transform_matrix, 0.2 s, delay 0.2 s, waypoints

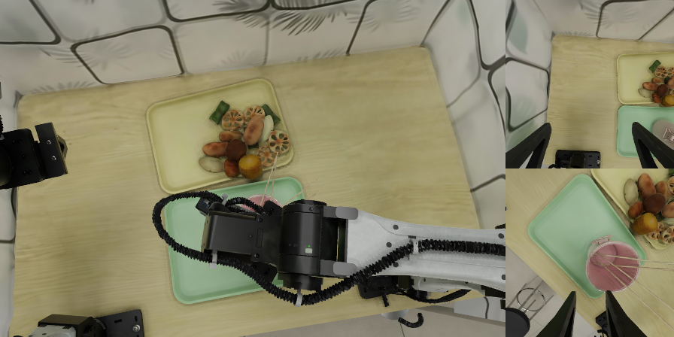R 110 -29 178, 17 18 -97, 75 -66 1, 35. L 279 270 298, 47 2 -88, 3 -100 0, 94. Camera 55 -13 792, 27 -5 -96, -19 -98 0
right matrix: 0.639 0.750 0.171 0.110 0.729 -0.661 0.175 -0.029 0.245 0.013 -0.970 0.178; gripper: 0.035
left matrix: 0.884 0.034 0.466 0.279 0.028 -0.999 0.020 0.270 0.466 -0.004 -0.885 0.298; gripper: 0.094

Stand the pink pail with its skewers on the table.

right matrix: 0.635 0.755 0.164 0.107 0.735 -0.656 0.173 -0.025 0.238 0.010 -0.971 0.158; gripper: 0.034
